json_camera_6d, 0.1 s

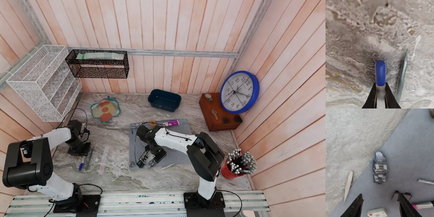R -39 271 814, -2 64 76, -70 -56 45, 54. L -452 268 842, -5 65 75, 100 2 4, 12. Camera 853, 4 -64 -77
{"right": {"position": [-0.039, 0.271, 0.814], "rotation": [-0.715, 0.526, -0.461, -0.699, -0.556, 0.450], "gripper": 0.054}, "left": {"position": [-0.452, 0.268, 0.842], "rotation": [-0.011, -0.756, 0.655, 0.999, 0.023, 0.043], "gripper": 0.012}}

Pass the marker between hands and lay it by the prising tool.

{"right": {"position": [-0.039, 0.271, 0.814], "rotation": [-0.715, 0.525, -0.462, -0.699, -0.555, 0.451], "gripper": 0.054}, "left": {"position": [-0.453, 0.268, 0.842], "rotation": [-0.012, -0.758, 0.652, 0.999, 0.021, 0.042], "gripper": 0.003}}
